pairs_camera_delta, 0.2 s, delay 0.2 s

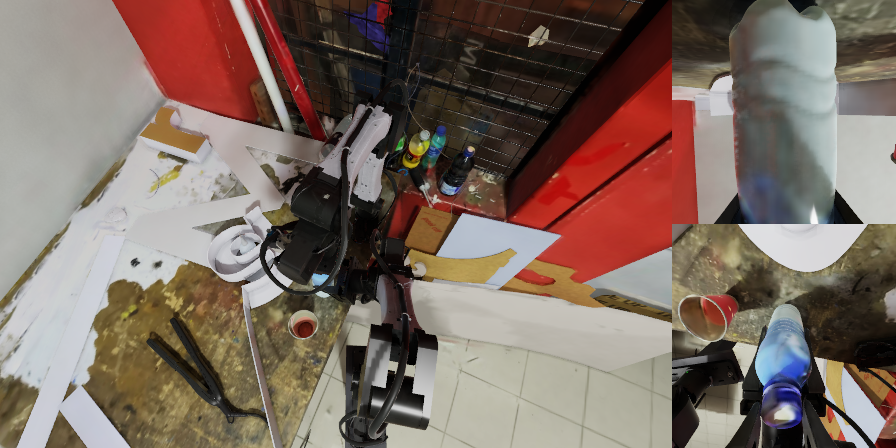R -27 85 716, -1 46 89, 21 -87 45, 28. L -36 130 813, -90 -2 43, -23 87 -44, 49. Camera 895, 0 -44 -90

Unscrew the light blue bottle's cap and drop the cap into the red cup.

R: position x=+0 y=+1 z=+4 rotation rx=+1.1 ry=-25.1 rz=-47.5 grip=-10 | L: position x=+0 y=+0 z=+0 grip=-9
